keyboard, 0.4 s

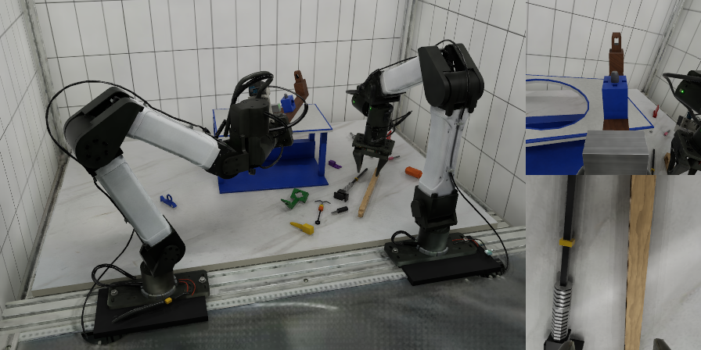R 286 619 1132, -6 100 4, 93 7 -37, 44. L 35 420 1011, 30 1 95, 92 -26 -29, 24. Camera 685, 0 49 87, 100 0 0

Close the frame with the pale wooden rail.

R> x1 L> x24
